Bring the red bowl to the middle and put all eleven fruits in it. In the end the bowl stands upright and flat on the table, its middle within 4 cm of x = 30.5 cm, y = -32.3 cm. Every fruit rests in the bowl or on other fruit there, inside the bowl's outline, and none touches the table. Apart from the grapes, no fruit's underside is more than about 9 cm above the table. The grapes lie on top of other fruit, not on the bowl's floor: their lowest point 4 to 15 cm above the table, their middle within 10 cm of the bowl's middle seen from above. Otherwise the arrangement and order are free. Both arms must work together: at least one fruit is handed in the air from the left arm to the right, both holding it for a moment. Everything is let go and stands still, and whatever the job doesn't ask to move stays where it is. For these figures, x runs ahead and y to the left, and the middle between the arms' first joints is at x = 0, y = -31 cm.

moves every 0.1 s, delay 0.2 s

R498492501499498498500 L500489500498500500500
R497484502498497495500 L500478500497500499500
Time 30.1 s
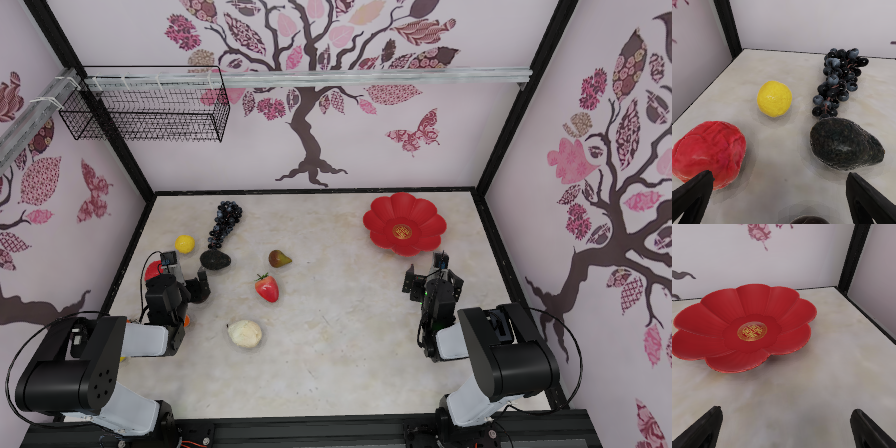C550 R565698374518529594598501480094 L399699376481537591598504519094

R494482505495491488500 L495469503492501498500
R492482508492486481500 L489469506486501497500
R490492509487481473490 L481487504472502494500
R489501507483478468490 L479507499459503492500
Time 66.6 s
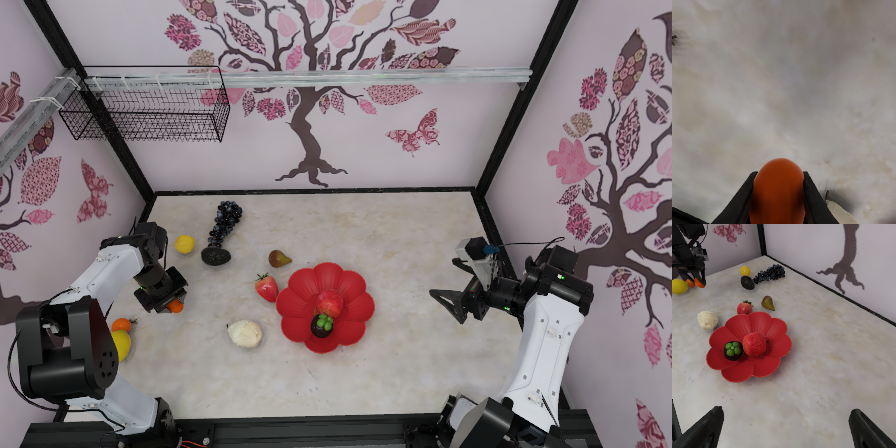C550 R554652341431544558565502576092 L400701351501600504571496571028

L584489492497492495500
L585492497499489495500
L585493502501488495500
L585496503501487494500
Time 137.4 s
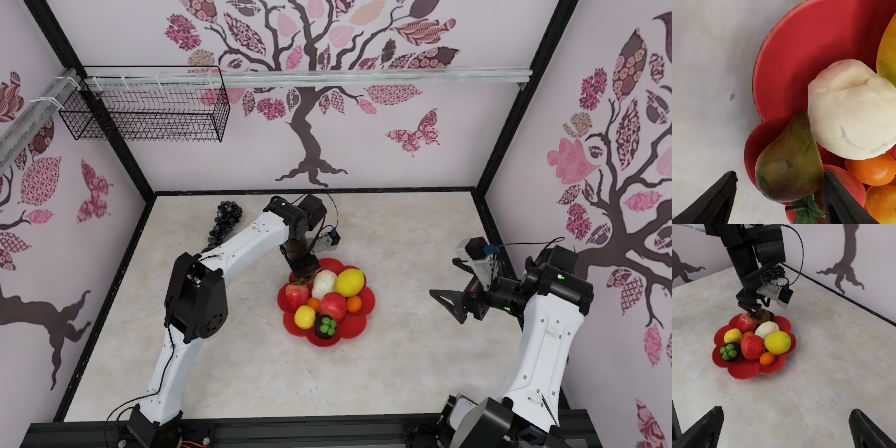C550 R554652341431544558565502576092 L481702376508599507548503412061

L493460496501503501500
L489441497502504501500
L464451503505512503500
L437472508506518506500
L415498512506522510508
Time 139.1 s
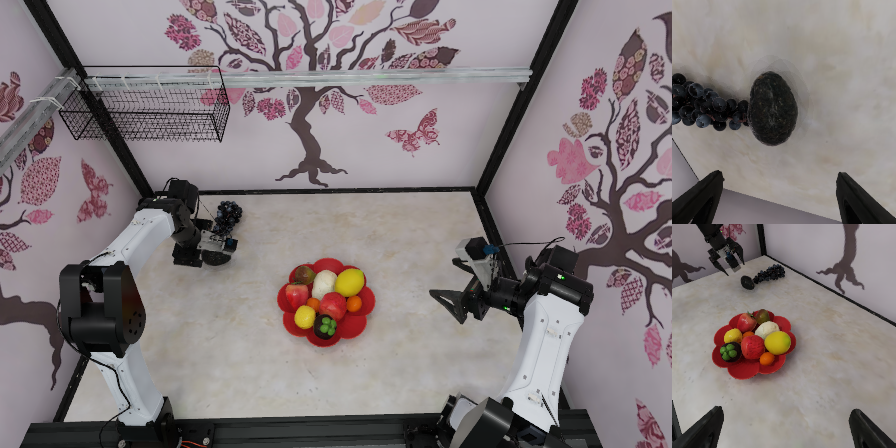C550 R554652341431544558565502576092 L411696387495596527486526404080

L507499509504506498500
L506500506502504497500
L506502504501504497500
L505502503501503498500
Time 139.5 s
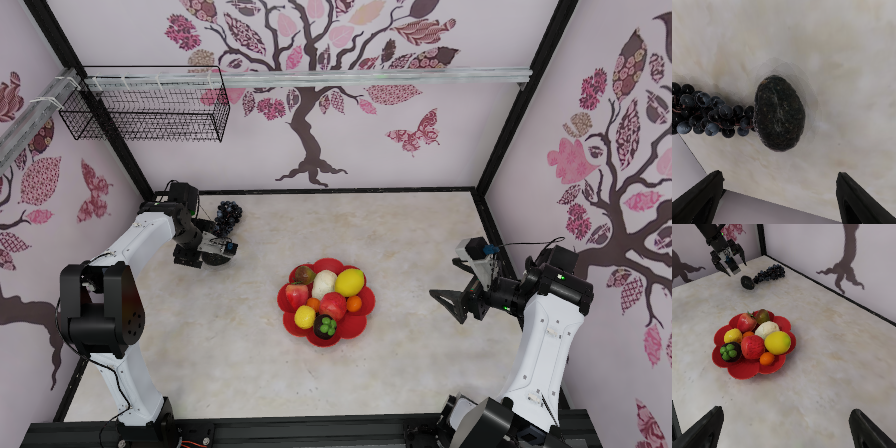C550 R554652341431544558565502576092 L412696389496595531479530407080

L504503502
L502503501
L501503499
L500503499
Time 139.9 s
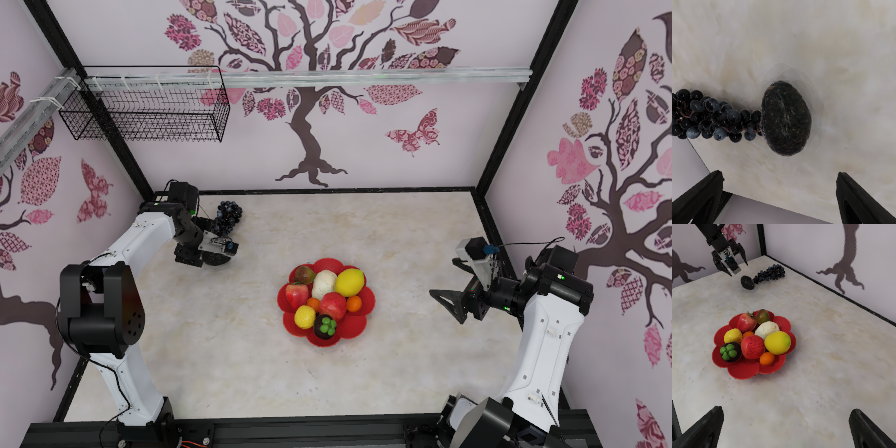C550 R554652341431544558565502576092 L413696390499594533477532408080

L500503499
L499502499
L499502499
L499502500
L500502500
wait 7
L501509502499500500500
L503518504498500500500
L503528508
L503534510
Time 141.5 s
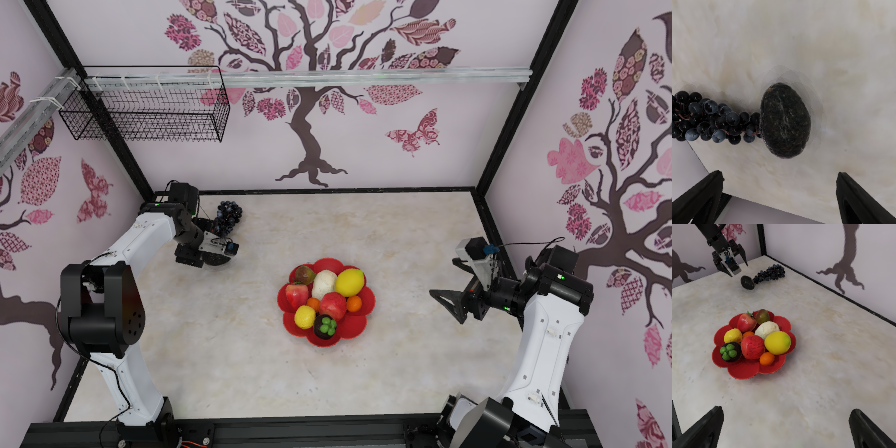C550 R554652341431544558565502576092 L413697390499595532477531408080

L503533511
L503529512
L503521513
L503517512
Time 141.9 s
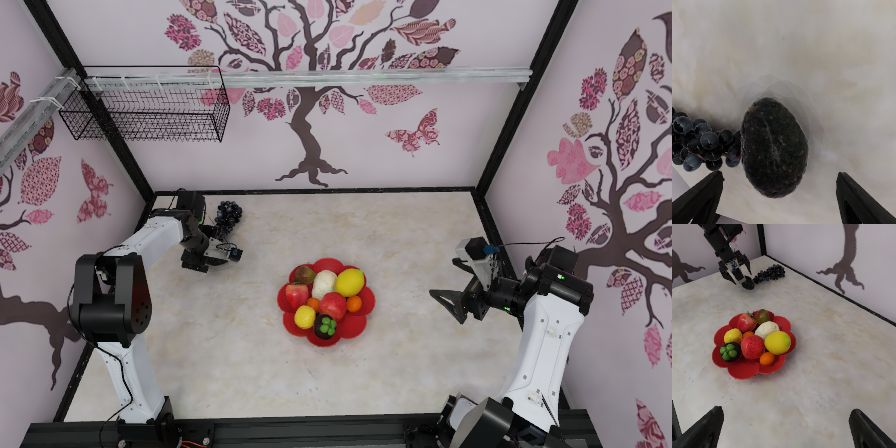C550 R554652341431544558565502576092 L413707391499596529477528407080

L502511508502500500495
L502506505501500500495
L502503502500500500491
L502502501500500500491
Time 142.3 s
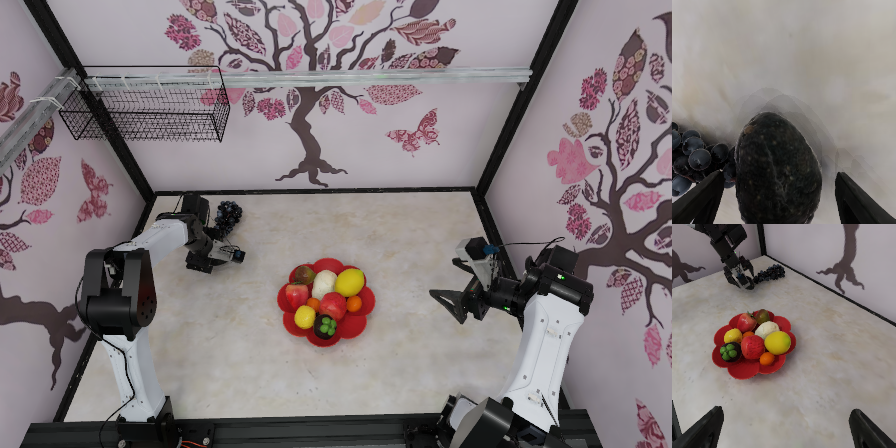C550 R554652341431544558565502576092 L413713395499595530477529407077

L502502501500500500491
L502501501500500500491
L502501501500500500491
L501501501500500500491
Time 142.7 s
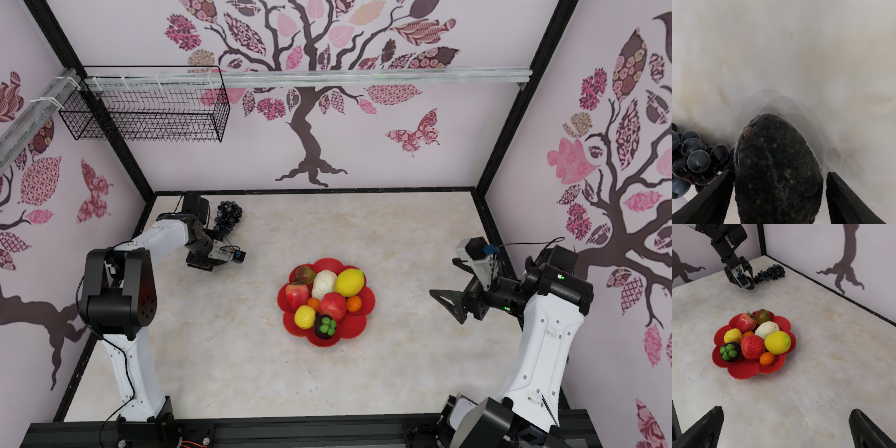C550 R554652341431544558565502576092 L413713395500595530477529407064

L501500501501500500491
L500499501501499500491
L500500501501499500491
L500500500500499500491
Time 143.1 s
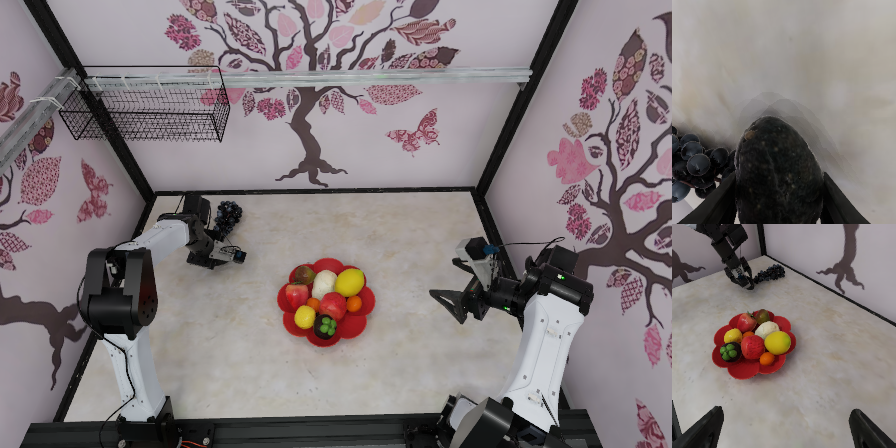C550 R554652341431544558565502576092 L414713395500595530476530407052

L499500499500500500495
L499500499500500500495
L500500499500500500495
L499500499500500500506
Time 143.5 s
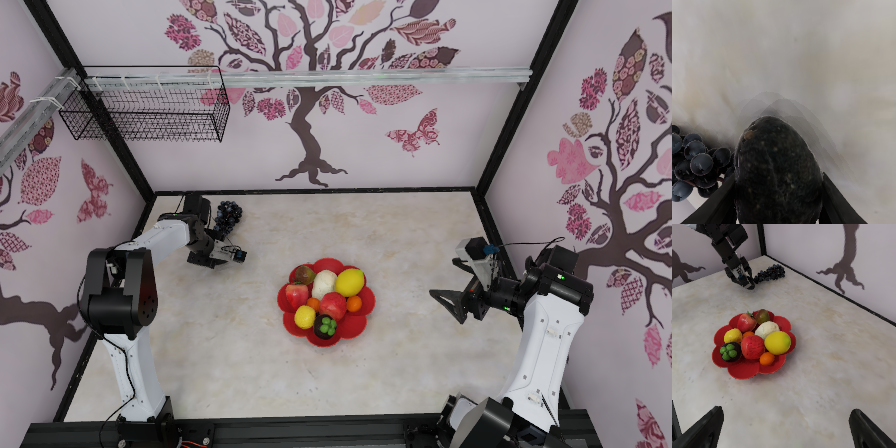C550 R554652341431544558565502576092 L414713395500595531477530408051

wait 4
L499488497
L500478495499499500500
L500457491
L501435489500498499500
L515421483501495498500
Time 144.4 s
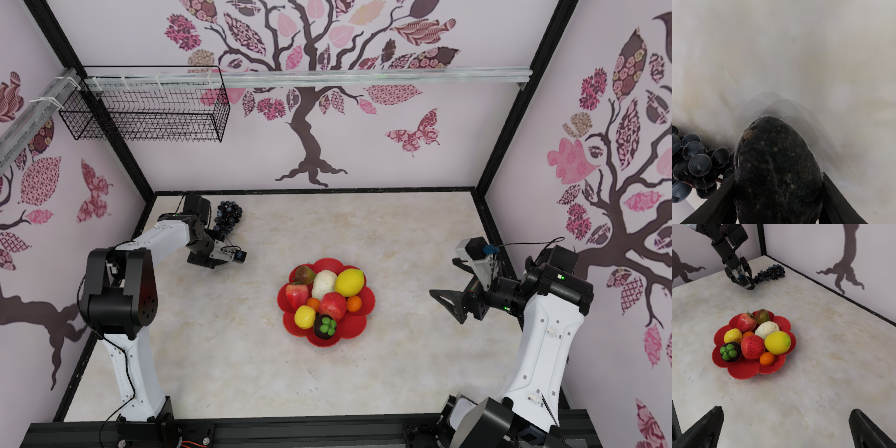C550 R554652341431544558565502576092 L414713394500596529477529407051

L530417476500492497500
L551441464496488496500
L564465457492485495500
L567485453490482495500
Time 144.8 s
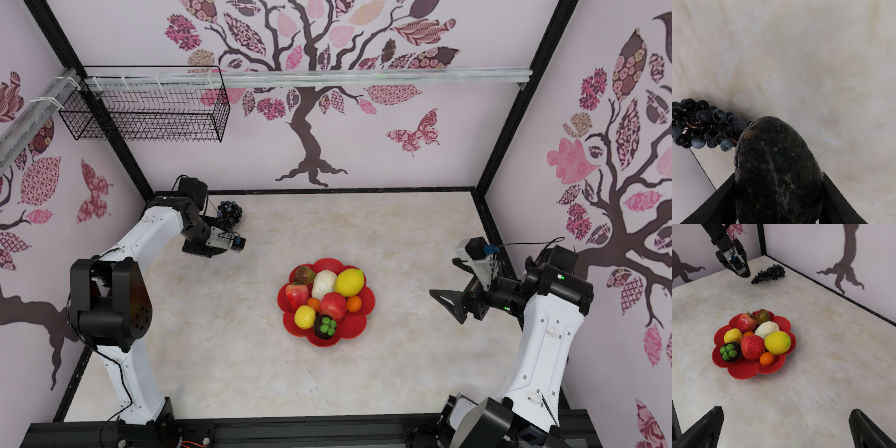C550 R554652341431544558565502576092 L420693391500595531481530407051

L565490455491479495500
L563487460493478495500
L563485463495477494500
L564483465496477494500
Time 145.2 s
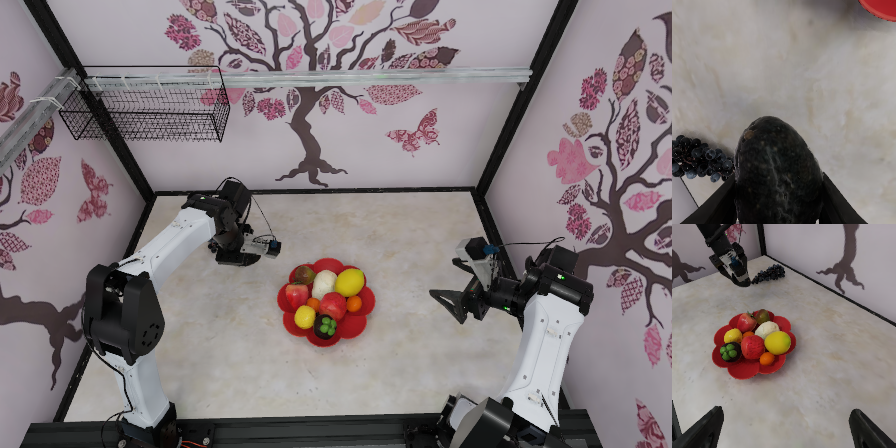C550 R554652341431544558565502576092 L444690377502598520492520402051

L565488466495476494500
L566493466493476495500
L565498466492476495500
L565499465492477496500
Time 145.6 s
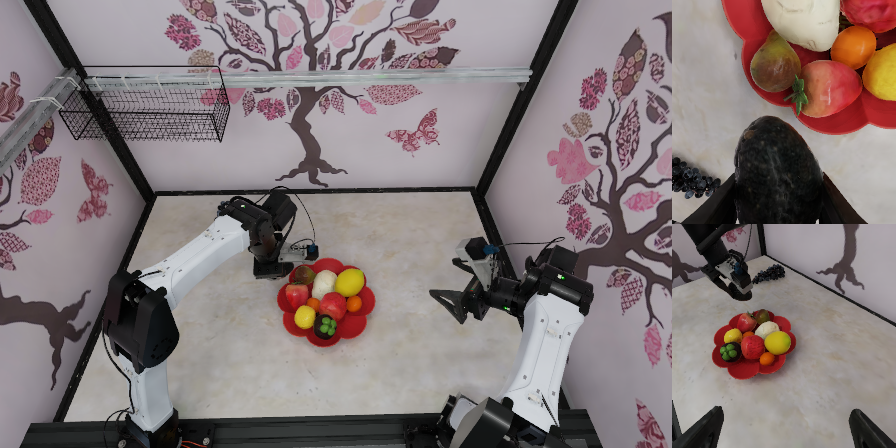C550 R554652341431544558565502576092 L468686365505598517508517402051

L565497463492477495500
L566495463492478495500
L566496463491478495500
L553508468491480496500
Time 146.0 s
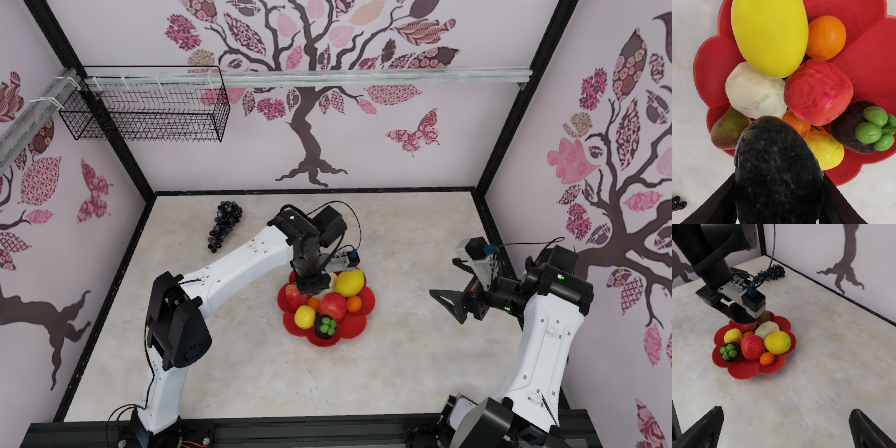C550 R554652341431544558565502576092 L492686355508599513526510404051

L540521472491481497500
L517534481492485499500
L507539492495489499500
L502535500497492499500
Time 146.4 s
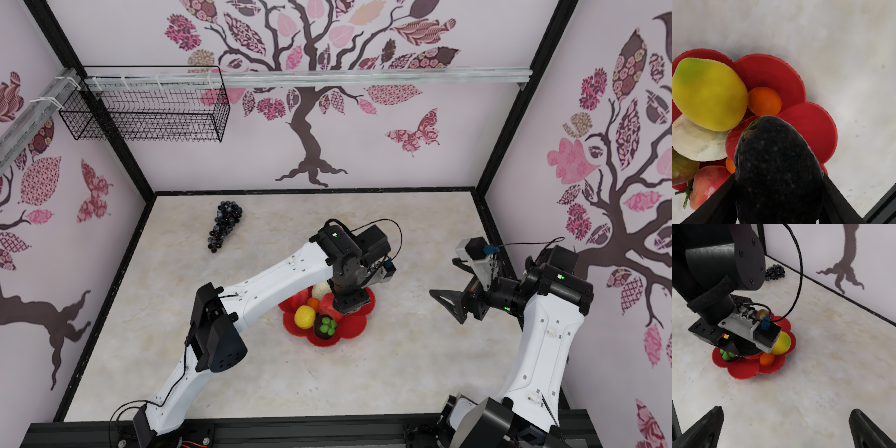C550 R554652341431544558565502576092 L511690344511599508540503408051

L505522505501495496500
L509504508503497493500
L506498507503498495500
L505490506503499496500
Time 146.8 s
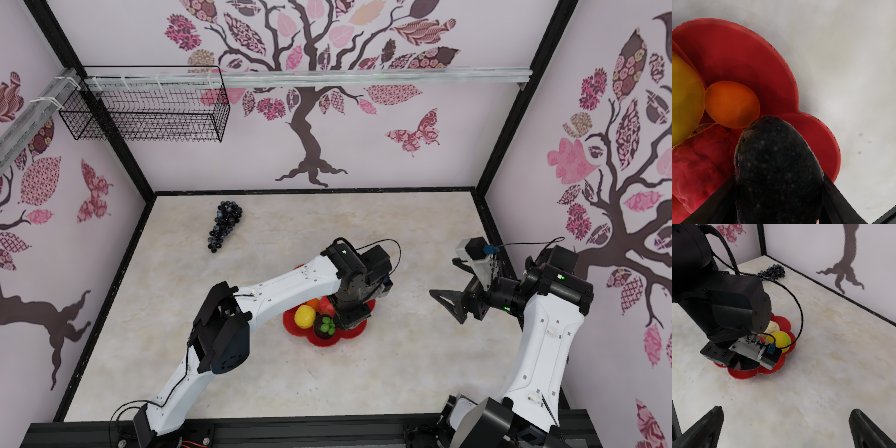C550 R554652341431544558565502576092 L510704341507600503547499412051

L503487506502499496500
L503487505502499496500
L503487505502499496500
L502488505502499497500
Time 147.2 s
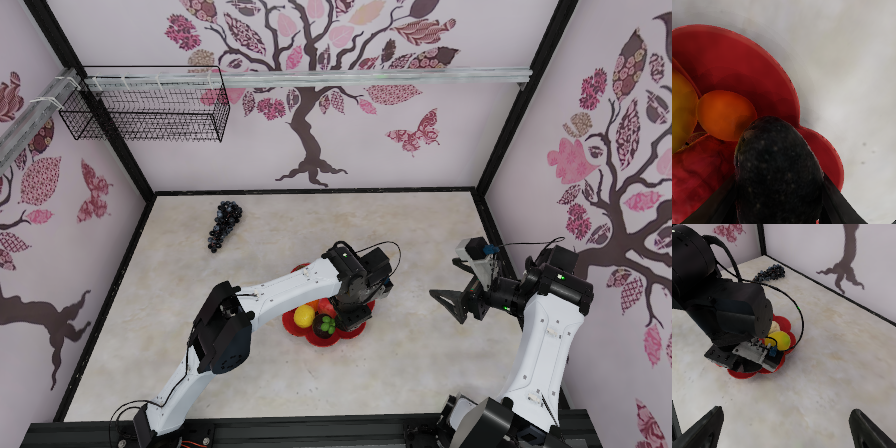C550 R554652341431544558565502576092 L511705342508600503547499412051

L502488504502499497500
L501489504502499497500
L501492503
L501496502
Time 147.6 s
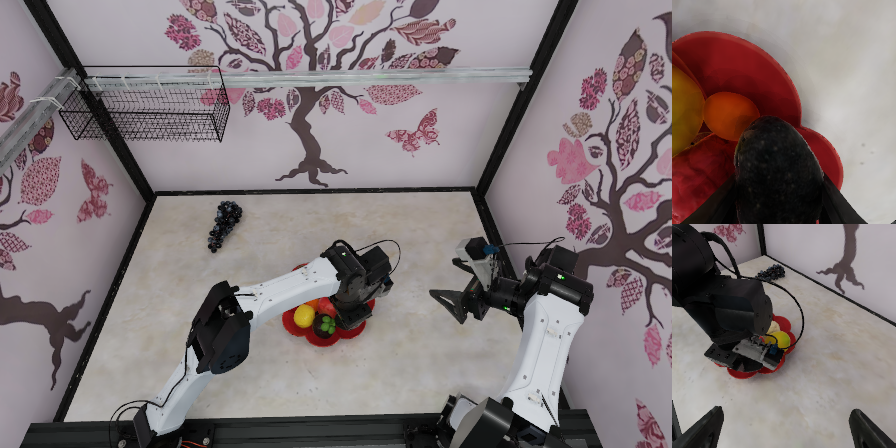C550 R554652341431544558565502576092 L511704342510599504548499412051

hold
L500503499
L500503499
L500503499
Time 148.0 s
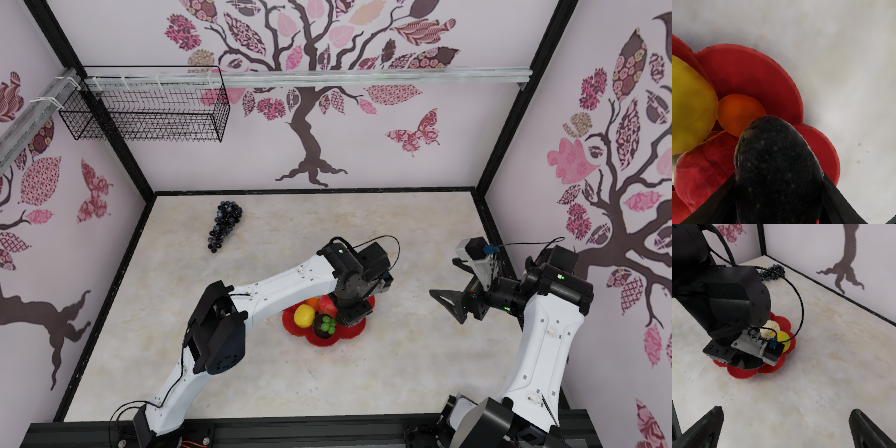C550 R554652341431544558565502576092 L512701343512599506548499412051

L500503499
L500503499
L500503499
L499503499
L500503499
L500503499
L500503499499501501514
L500502499499501501513
L500502499499501501508
L499504499
L498505498
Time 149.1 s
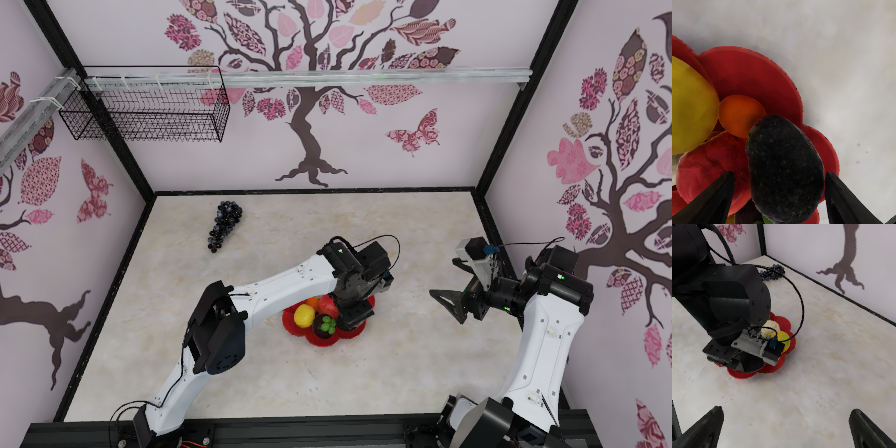C550 R554652341431544558565502576092 L512701344513599506548499412064

L498505498
L497494498499500502500
L496482497500499501500
L493461498502498500500
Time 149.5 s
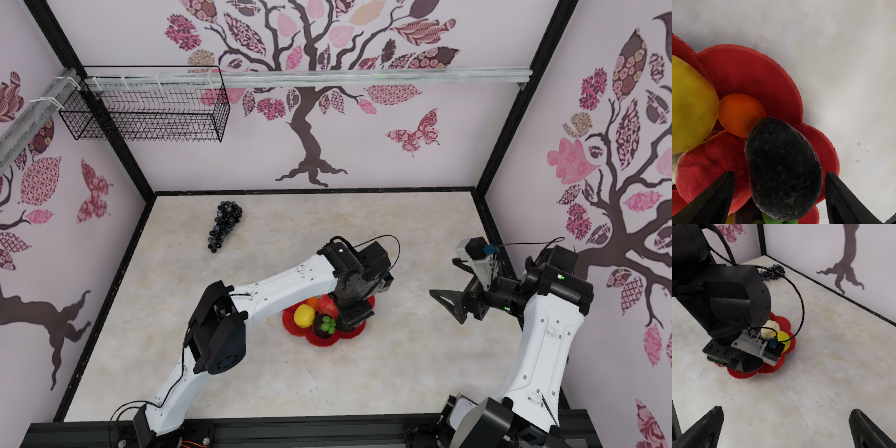C550 R554652341431544558565502576092 L512701343512599505548499412064

L487446499502497501500
L467454515506492501500
L448469532508487502500
L428492546509483504500
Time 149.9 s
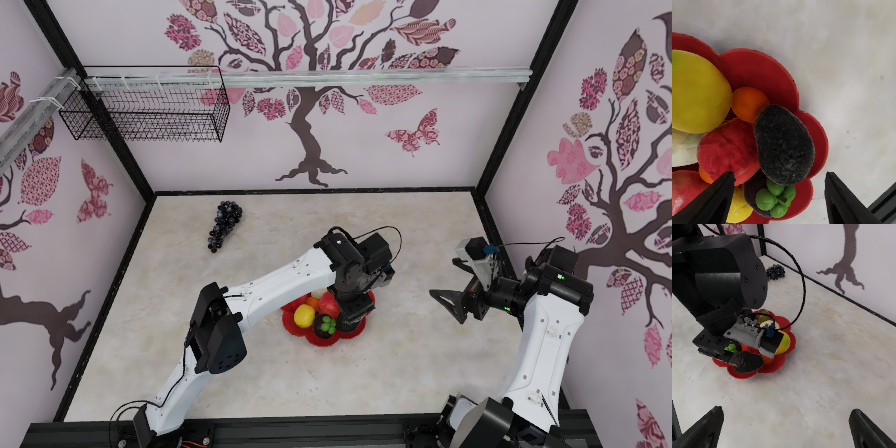C550 R554652341431544558565502576092 L512691343514599507549499413064

L428494557512482502500
L435492561516484500509
L442490560518487498509
L444490560519488498510
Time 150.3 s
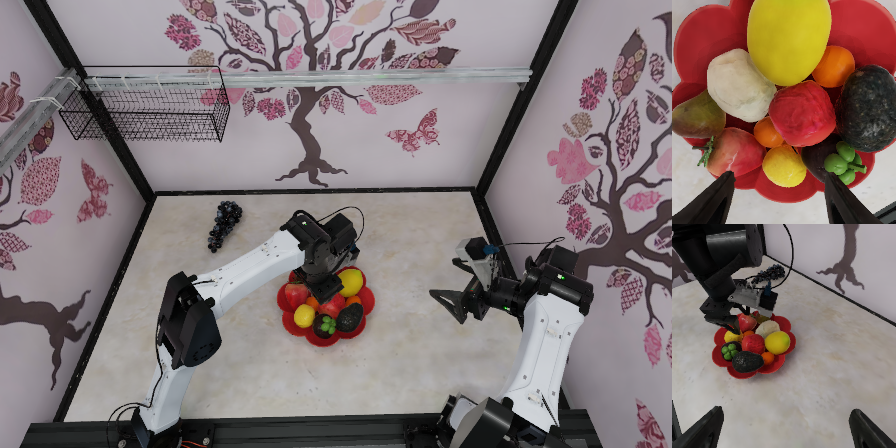C550 R554652341431544558565502576092 L490691356506599511563505423066

L442490560519488499506
L441489562519487499508
L440489562519487500506
L440489561518488500508
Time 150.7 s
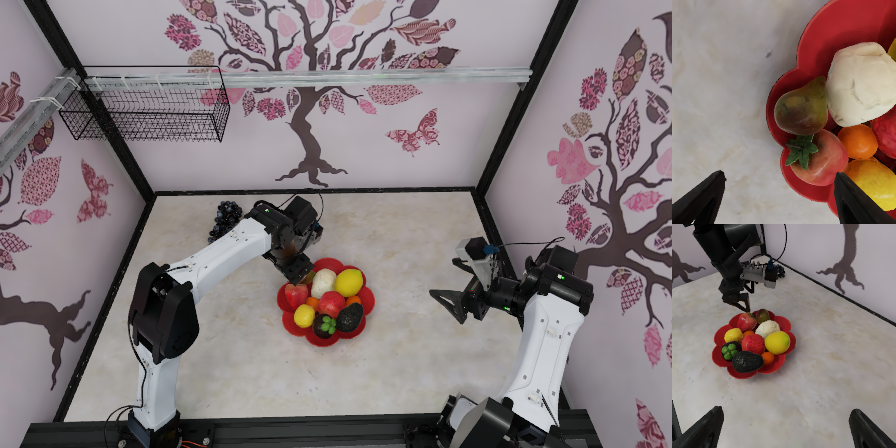C550 R554652341431544558565502576092 L471693373503597522574513435078

L439489560518488501506
L439491560518488502508
L438496559517487503506
L438501559515487503500
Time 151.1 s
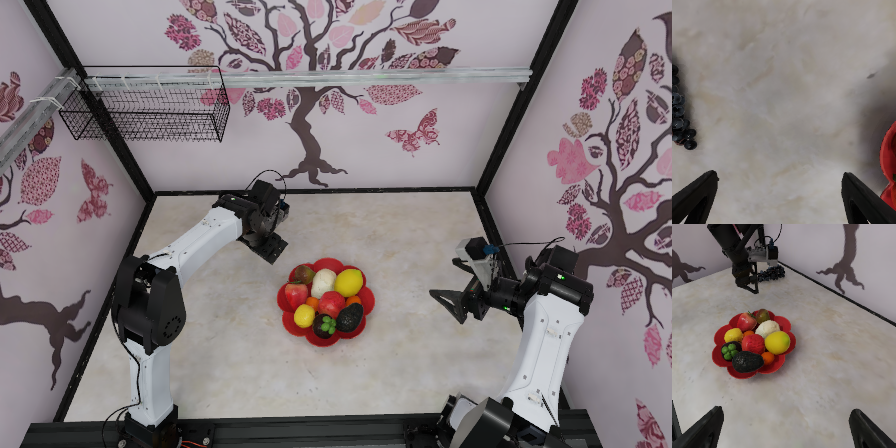C550 R554652341431544558565502576092 L451692391499594535584520449089

L438504561515486503500
L443501558515487503500
L448498555516488503500
L465501540516487503500
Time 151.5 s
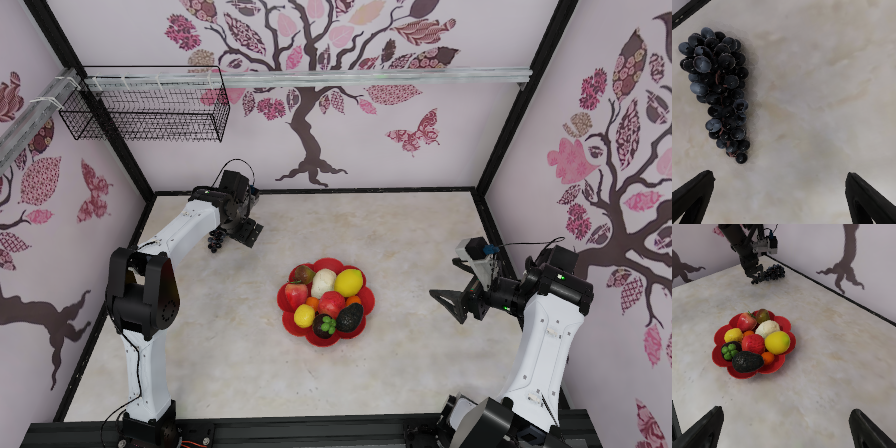C550 R554652341431544558565502576092 L431695407492590543590525464093

L479507529517486503500
L490505518513489503500
L493502512510492502500
L497495510508495501500
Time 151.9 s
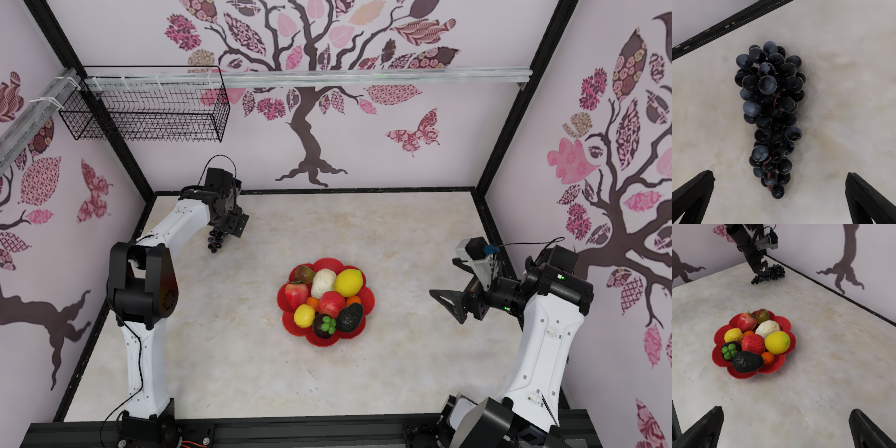C550 R554652341431544558565502576092 L419699417484585551593530478093

L498495508507496501500
L498497505505497501500
L498498503504497501500
L499497502503498501500
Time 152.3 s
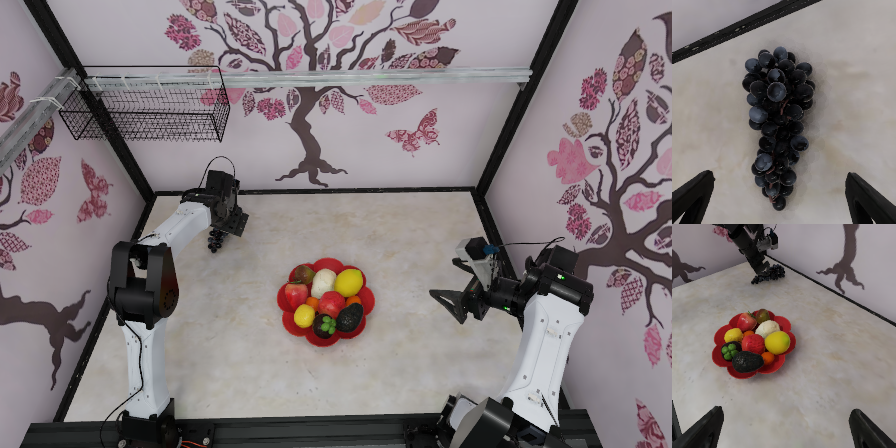C550 R554652341431544558565502576092 L418699419482582554594531483093

L500496502503499501500
L501495502
L501496501
L500495500
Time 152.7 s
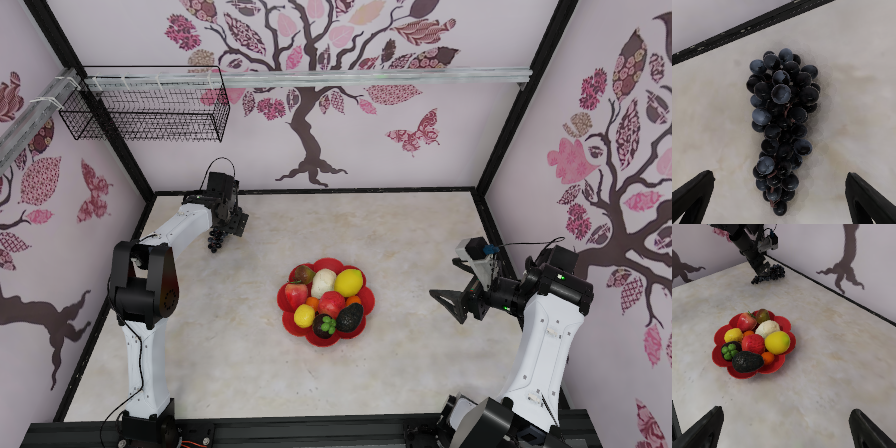C550 R554652341431544558565502576092 L418700420480581555593533486093

L500496500
L500496500
L500496499
L500496500
L495501505504504490500
L489507511508508480500
L490514519509509477500
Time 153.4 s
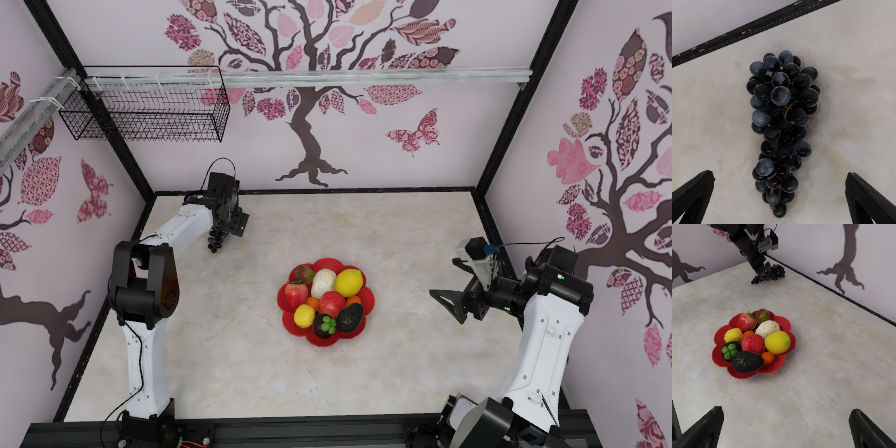C550 R554652341431544558565502576092 L418700420480580556593533486093

L489516529510508479500
L500517535509508486500
L510529534505508491500
L512534528502507495500
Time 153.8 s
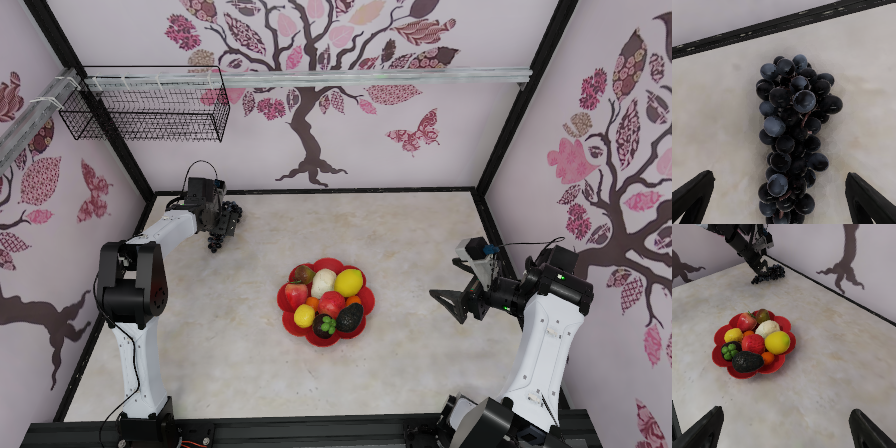C550 R554652341431544558565502576092 L412702424496578562598517486093

L509529523501505497500
L507516516501504498493
L506507513502504498493
L506505509502504499486
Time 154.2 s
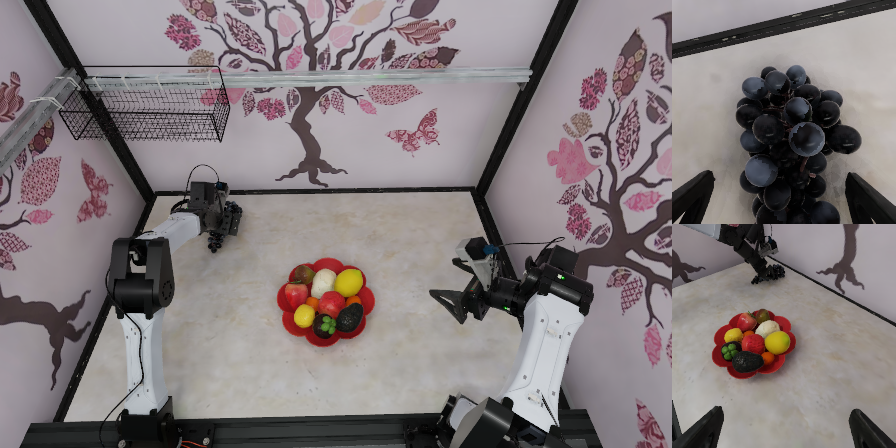C550 R554652341431544558565502576092 L413711430501578563598512484092

L505506507501504499486
L504507506500503499486
L503508505500503499486
L502508504500502499486
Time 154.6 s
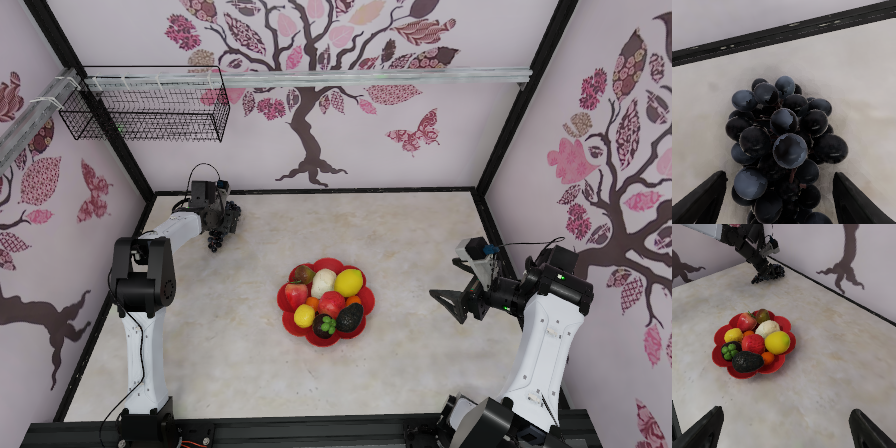C550 R554652341431544558565502576092 L414710432502576565598512483073

L502507502500502499486
L502507502499502499486
L502507501499502499493
L502507500499501499493
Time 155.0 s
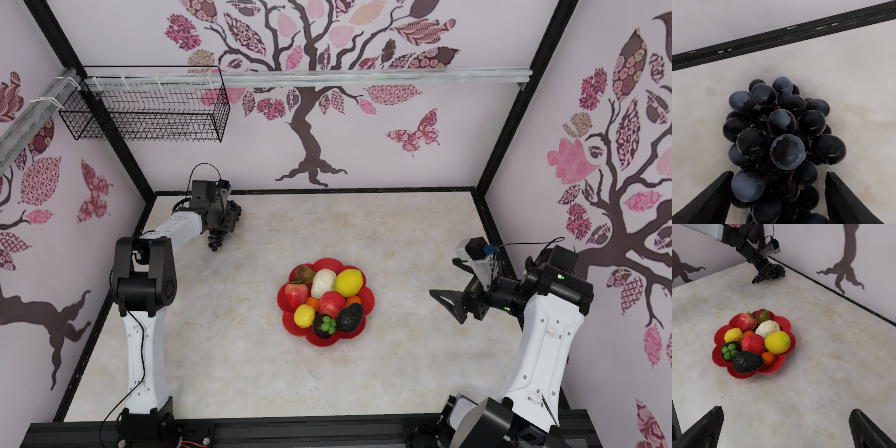C550 R554652341431544558565502576092 L414711433503576565598512482064

L502506498499501499493
L502506498
L502506498
L502506497
L501506497
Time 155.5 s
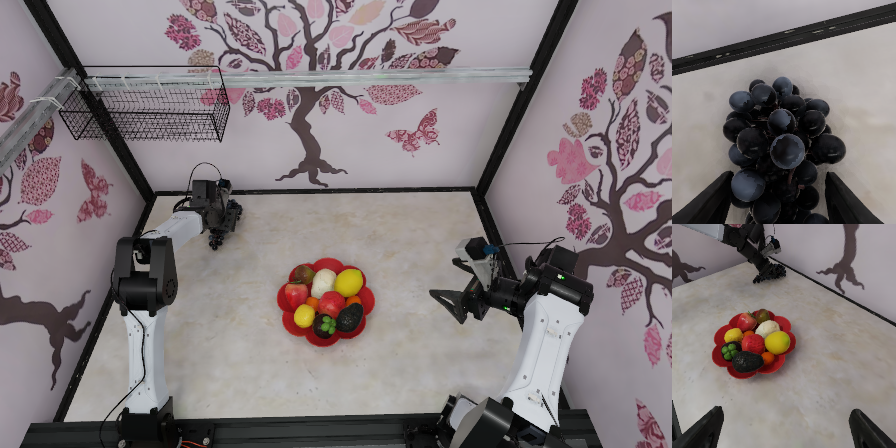C550 R554652341431544558565502576092 L415711434504575565597512481064

L501506497
L501506497
L501506497
L501506497
L500506497
L500506497
L500506497
L500506496
L499495492
L499483488498501500490
L500463479498503500490
L501442470497505500490
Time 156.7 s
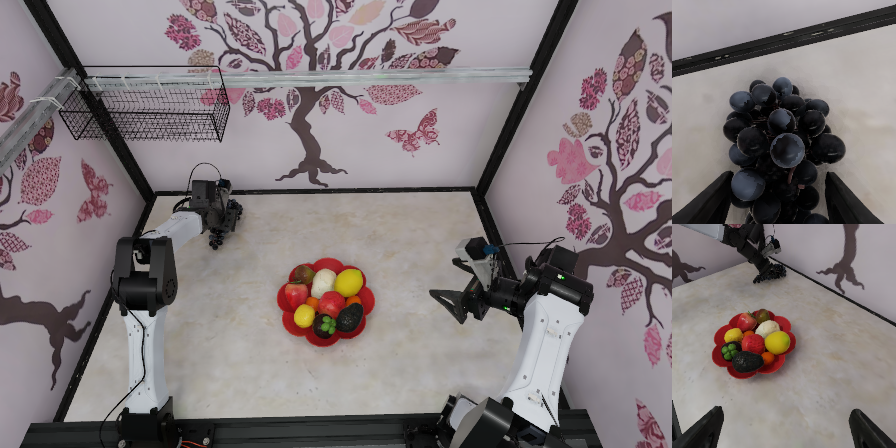C550 R554652341431544558565502576092 L415711434504575566597512480064

L516429456497513500490
L528416451501520501490
L545422448505527502490
L557434448507533502490
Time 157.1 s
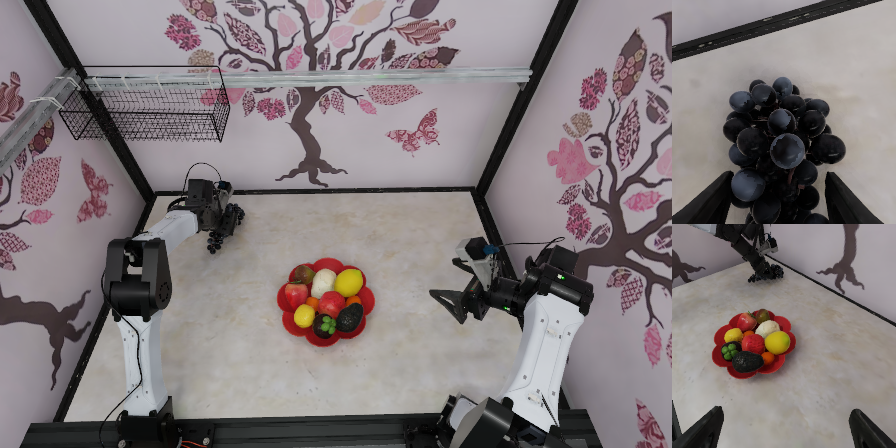C550 R554652341431544558565502576092 L418706425512579560595507471064

L569450446506537501490
L571459445505538501490
L568460444506538501490
L565457444507538500490
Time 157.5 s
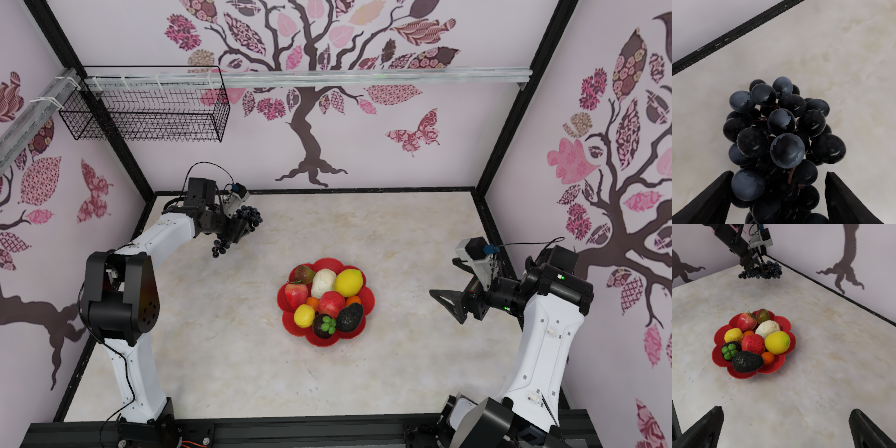C550 R554652341431544558565502576092 L437694409532578553581506442064

L565454444508538500490
L565454444508538499490
L565457441507538499490
L564459440506537499490
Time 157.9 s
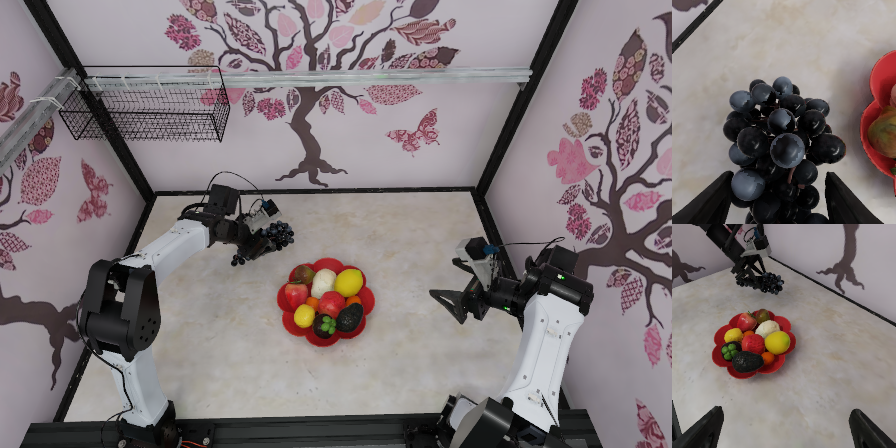C550 R554652341431544558565502576092 L459690392552578536552505415064

L563456442507537498490
L563452444508537497490
L558459448507536497490
L553472449505535498490
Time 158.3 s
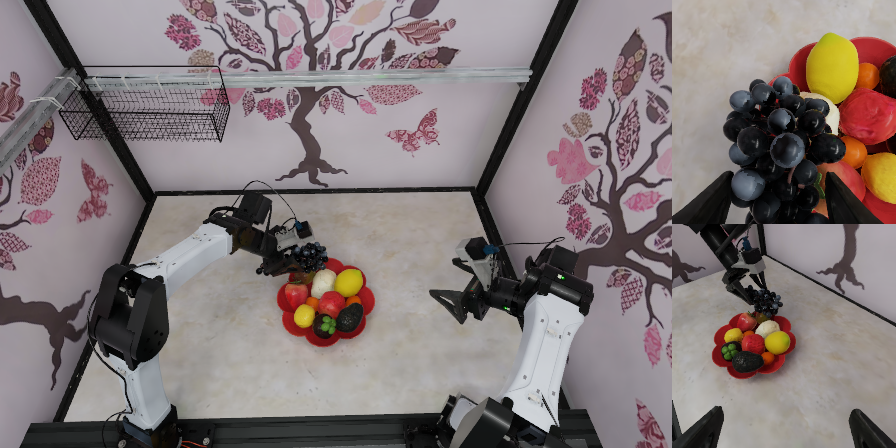C550 R554652341431544558565502576092 L482687374563577513515505401064

L532499463503527500490
L512518476501519501490
L499519488502510500490
L494515496503506500490
